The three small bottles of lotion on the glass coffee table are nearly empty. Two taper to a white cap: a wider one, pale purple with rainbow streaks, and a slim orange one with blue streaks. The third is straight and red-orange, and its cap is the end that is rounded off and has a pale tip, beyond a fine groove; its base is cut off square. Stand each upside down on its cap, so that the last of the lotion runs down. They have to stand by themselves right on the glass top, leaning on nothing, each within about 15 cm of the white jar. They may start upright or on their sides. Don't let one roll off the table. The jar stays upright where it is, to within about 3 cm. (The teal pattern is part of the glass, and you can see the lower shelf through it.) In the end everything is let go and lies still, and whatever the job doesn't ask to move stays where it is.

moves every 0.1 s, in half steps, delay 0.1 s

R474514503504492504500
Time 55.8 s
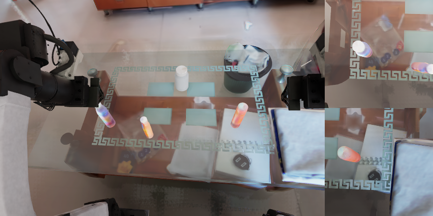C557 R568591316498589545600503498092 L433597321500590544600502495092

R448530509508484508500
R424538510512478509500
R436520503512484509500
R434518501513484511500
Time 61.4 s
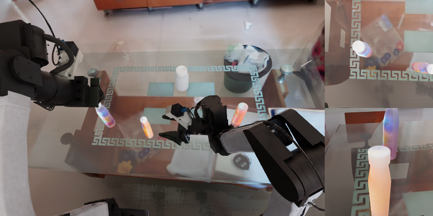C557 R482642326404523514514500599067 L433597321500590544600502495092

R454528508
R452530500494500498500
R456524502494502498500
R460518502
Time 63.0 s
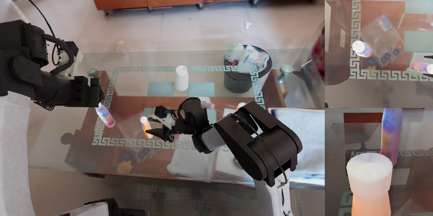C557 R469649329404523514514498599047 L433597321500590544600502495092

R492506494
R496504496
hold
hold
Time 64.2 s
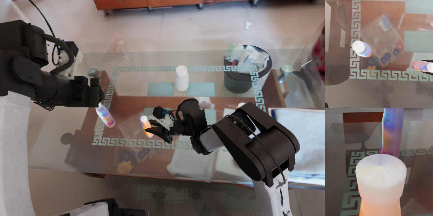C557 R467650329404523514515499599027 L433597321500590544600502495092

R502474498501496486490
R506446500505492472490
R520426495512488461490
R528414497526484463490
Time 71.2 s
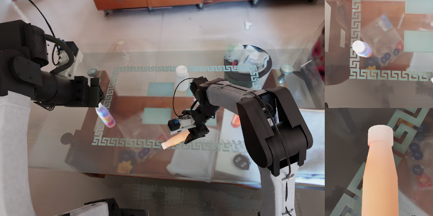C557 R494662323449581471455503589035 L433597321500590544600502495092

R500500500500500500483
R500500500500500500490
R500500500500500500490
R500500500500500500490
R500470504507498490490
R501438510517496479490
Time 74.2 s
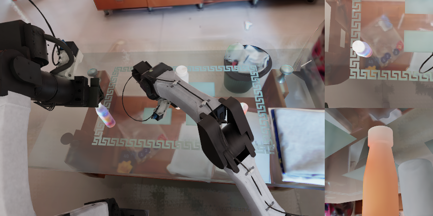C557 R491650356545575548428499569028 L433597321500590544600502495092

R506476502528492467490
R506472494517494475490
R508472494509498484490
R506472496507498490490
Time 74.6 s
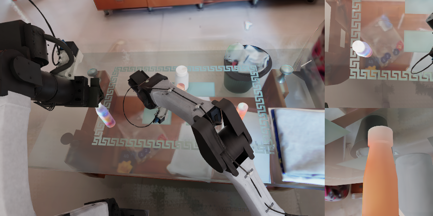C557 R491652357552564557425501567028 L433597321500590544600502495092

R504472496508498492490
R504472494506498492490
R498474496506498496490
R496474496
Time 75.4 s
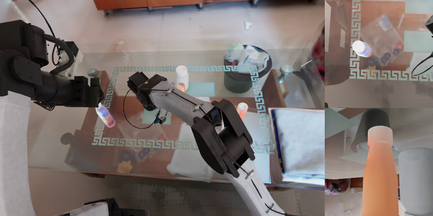C557 R491650356554561559425503566028 L433597321500590544600502495092

R500492502
R500496502
hold
hold
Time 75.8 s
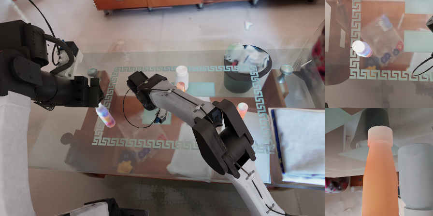C557 R492649356554560559425502566028 L433597321500590544600502495092

R500504502
R500510502
R500514500498500500490
R500520500
R500526500
R500528500
R502524500
R500520500
R500518500
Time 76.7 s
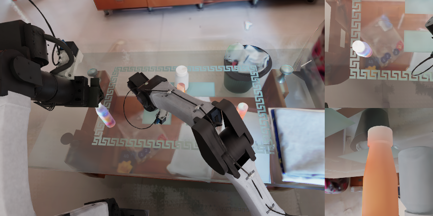C557 R492650356554560559425502566028 L433597321500590544600502495092

R500518500
R500518500
R500516500
R500514500
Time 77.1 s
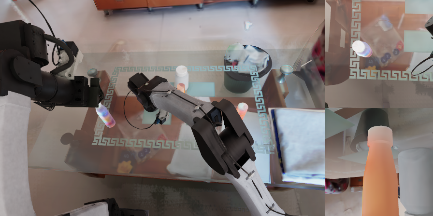C557 R492651356554560559425502566028 L433597321500590544600502495092

R500512500
R500512500
R502512500
R500512500
R502512500
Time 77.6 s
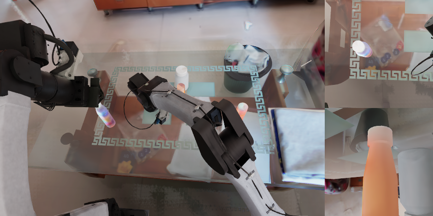C557 R492651356553560559425502566028 L433597321500590544600502495092

R502510500
R502510500
R502508500
R502508500
R502506500
R502506500
R500506500
R500504500
R500504500
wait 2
R500502500500500500540
R500502500500500500540
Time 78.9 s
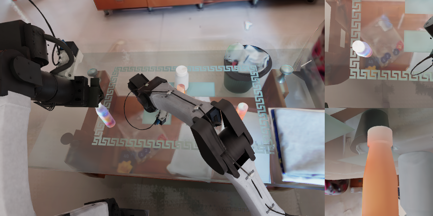C557 R492652356553560559425502566036 L433597321500590544600502495092

R500500500500500500537
R500494500500500502514
R500492500500500502507
R500492500
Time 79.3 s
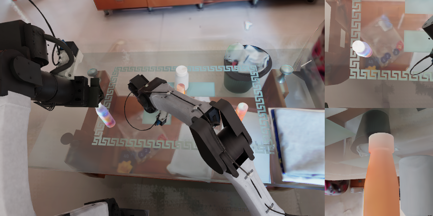C557 R492653356554561559425503566080 L433597321500590544600502495092

R498492500
R498492500
R498492500
R500492500
R500492502
R500492502
R498492500
R498492500
R498492502
R498492502
R498492502
R498492502
R498492502
R498492502
R498492502
R500492502
R500494502
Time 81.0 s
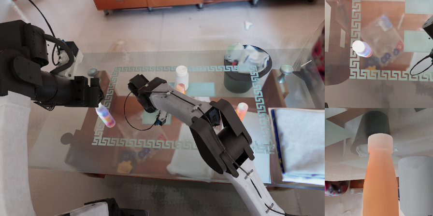C557 R491653356553561558425503566080 L433597321500590544600502495092

R500496500
R500496500
R489492485
R477488471498500500500
R460476454
R439470445506500506500
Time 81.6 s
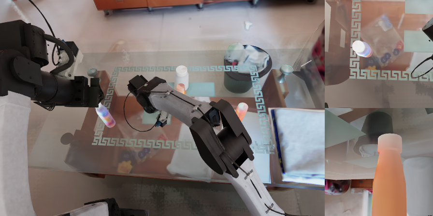C557 R491652353555561557425507566080 L433597321500590544600502495092

R450482458506502506500
R486478465511510511500 L502530504508492504500
R522472469513518513500 L504558508516484505500
R538470464511520511500 L504572498514480505500
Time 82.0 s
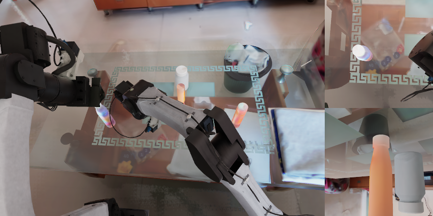C557 R485646345553562558425502566080 L434601324499587549600503496092

R556464467511522513500 L500566492514476507500
R571472472511524513500 L496560494516474507500
R583478474509526514500 L494562496516472507500
R569490482504522510500 L490546495512476505500
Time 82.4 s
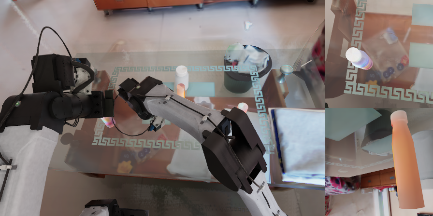C557 R492638341554562557431494572080 L435611324493582557600506504092

R565490485507520512500 L490544495512476507500
R569492480507520512500 L490544501516474507500
R581486478505522514500 L492552498516474509500
R565490485505520512500 L486540497512476507500
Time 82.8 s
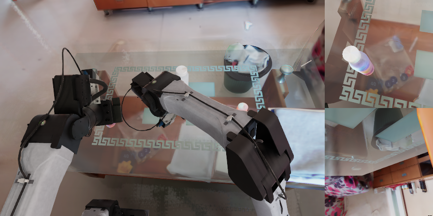C557 R502632339555563554439486578080 L436619325486577563599508513092

R563490485505520512500 L484538495512474507500
R567496481505520512500 L486536499518474507500
R579492478505522514500 L488544499520472509500
R563494485504518510500 L486534497514476507500
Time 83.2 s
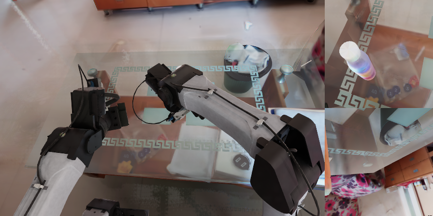C557 R513626338556565552448479583080 L437627326478571567597509523092

R561492485505518512500 L482532495514474509500
R565496483503520512500 L484528499518474509500
R577492480505524514500 L484536497520472509500
R559496483505518512500 L482528495514476507500
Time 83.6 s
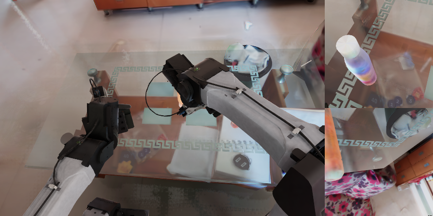C557 R523620336556567550458471586080 L437633327470564571594509532092

R559498481503520512500 L480526495514474509495
R563500481503522514500 L484526499518474509495
R577496480503526516500 L484536497519472511500
R557502481501520512500 L480530493512476509500
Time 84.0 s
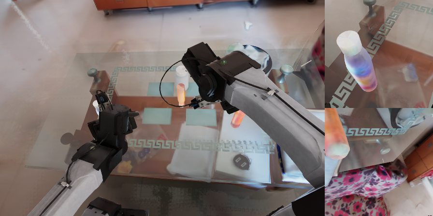C557 R535612335556568547472462588080 L438638328461554574590508542088

R557502479501520514500 L478526493515474511494
R559504479501522516500 L480522497519472511494
R565500481503526518500 L480528495517472511500
R567496479505530522500 L474526495521468513495
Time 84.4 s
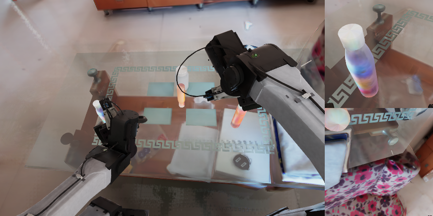C557 R544608333556570545483457589080 L437642330453547575586506550082

R567492481507532526500 L470520498525464515495
R550494489507526522500 L472516491517470513500
R546486494513528525500 L469514490517468515500
R542484494515528525500 L472506495523468513500
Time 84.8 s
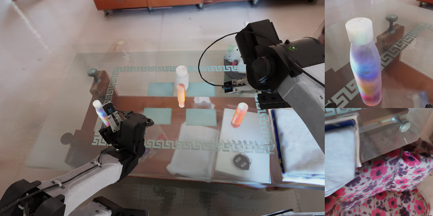C557 R555604330555574539501452588080 L436645332442536573579502562078

R536490494511526521500 L474510491517474513500
R530490496513526523500 L477510483505482512500
R526494499513526523500 L483504483501488510500
R528494499513526523500 L489502487498492508500
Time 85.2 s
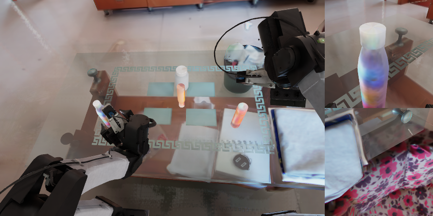C557 R563600329553577537520447582080 L433646333433527570572498570078

R516500501509518518500 L491502488498494506500
R512500503509520520500 L493502488498496506500
R510502501509520520500 L496504490498496504500
R514502503509524520500 L498502494
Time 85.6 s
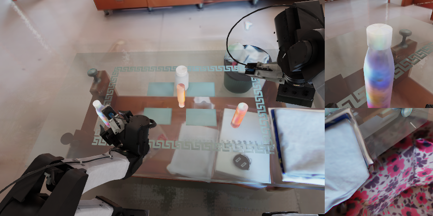C557 R566597329550579536532445577080 L432646332431525568570500571078

R512506505507522520500
R512508507511528523500
R512512509513532527500
R508516510509528524500
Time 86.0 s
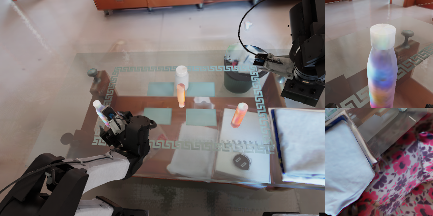C557 R569594328547581536545443569080 L432646332431525567570501572078

R503520512505520518500
R499522516499512512500
R501524516496508508500
R501524516496506506500
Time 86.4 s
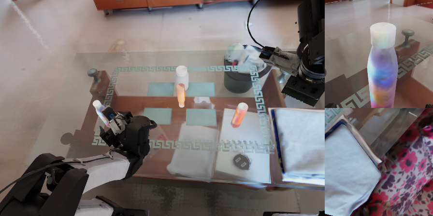C557 R569593328545582536552443564080 L432647331431525567570501572078

R503522514496504506500
R501520512496504504500
R500512508
R500504504
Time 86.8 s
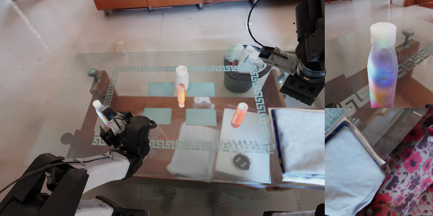C557 R570596330544583533555446563080 L432647331431525567570501572078

R500500502
hold
hold
L483508523
L468516540
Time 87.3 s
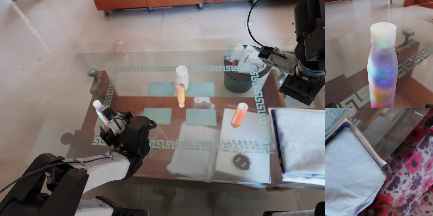C557 R570596330544584533556446563080 L432646332431525568570498572078

L466522540
L470522536490506504500
L476516535494506502500
L478514533496506502500
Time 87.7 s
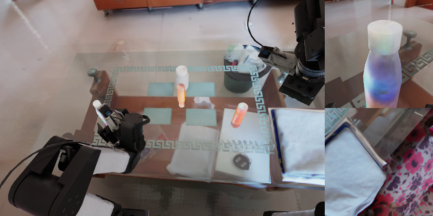C557 R570596330544584533556446563080 L427650337430525567569499573078

L482508533498506502500
L486502531
L487498529
L491496526
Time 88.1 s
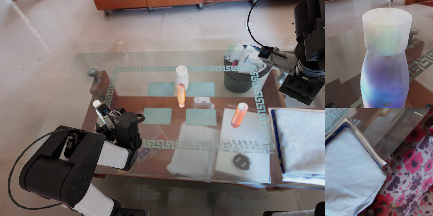C557 R570596330544584533556446563080 L424654340431526567570501572078

L491494524502502500480
L489494525502502500480
L485494527504502500490
L489494523
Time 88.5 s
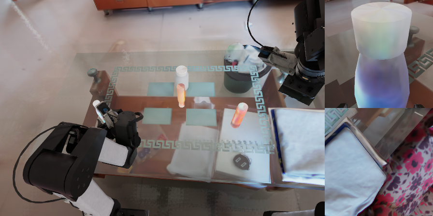C557 R570596330544584533556446563080 L423654341431526567570502572058

L493492518
L497488516
L495486514
L495486514
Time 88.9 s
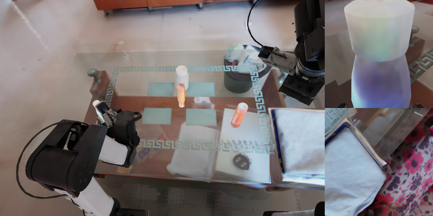C557 R570596330544584533556446563080 L422655342431527567570502571058

L495486514
L497490512
L500494508
hold
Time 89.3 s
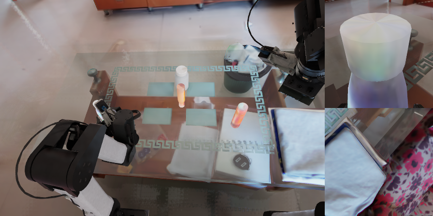C557 R570596330544584533556446563080 L422654344431526568571501571058

hold
hold
hold
L500500500500500500471
L498500500500500500471
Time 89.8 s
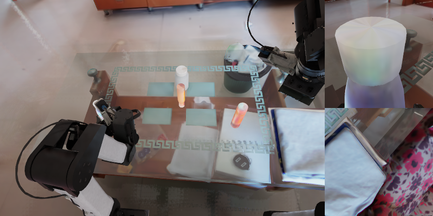C557 R570596330544584533556446563080 L422654344432525568571501571050

L498500498500500500486
L500500498500500500493
L500500498500500500493
L500500498500498500493
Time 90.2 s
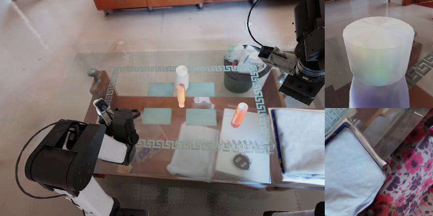C557 R570596330544584533555446563080 L422654344432525568571501571036

L502470498491496488490
L502440498485494477490
L508414492486492463490
L514392501502486454490
L528386509511482447504
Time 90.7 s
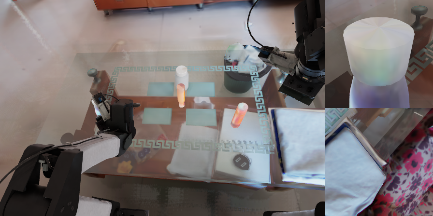C557 R570596330544584533555446563080 L422649340432546557570514570036

L536400504509480447500
L546448496505480448490
L554486495503482448490
L550522493497482448504
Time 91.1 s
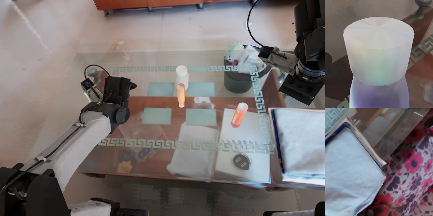C557 R570596330544584533555446563080 L426638339440565546564505576035

L546546496489484450500
L538552498485484451490
L534550498483484451490
L524546499482484453504
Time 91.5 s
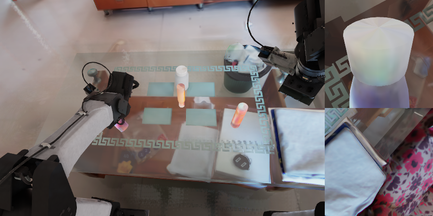C557 R570596330544584533555446563080 L433646337457584533558498581035

L522544499480484453500
L522542499480486453490
L522540499478486453490
L522538499478488453490
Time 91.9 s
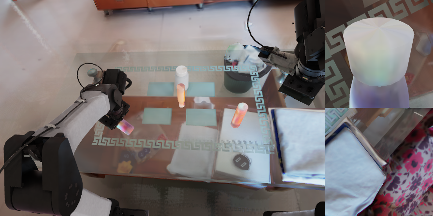C557 R570596330544584533555446563080 L434654336476596517551498586035

L522536499478488453504
L522532499476488453500
L522528499476490453490
L522524503478490453490
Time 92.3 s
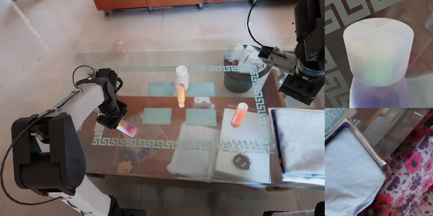C557 R570596330544584533555446563080 L435660336495600503545500590036

L522522501478492453504
L520518501482494463500
L520514503489496473490
L518510501493498480490
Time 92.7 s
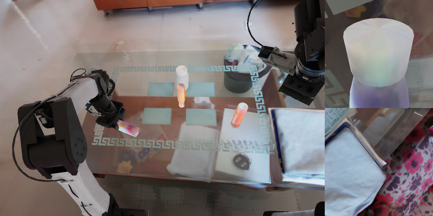C557 R570596330544584533555446563080 L436664336514599491539503592036

L514510501495498484504
L510510499493498484500
L508512500493498486490
L506506500495498488490
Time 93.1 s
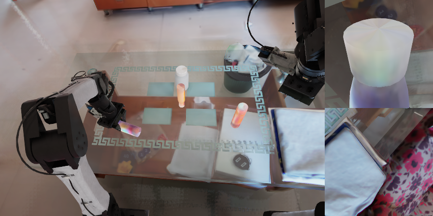C557 R570596330544584533555446563080 L437667336522597488539503592036

L506504498496500492504
L506502498
L506500498496500498490
L504500496
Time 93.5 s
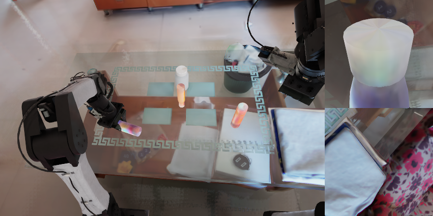C557 R570596330544584533555446563080 L437667337525596487539502592036

L504500496496500498504
L504500496
L504500498498500500490
hold
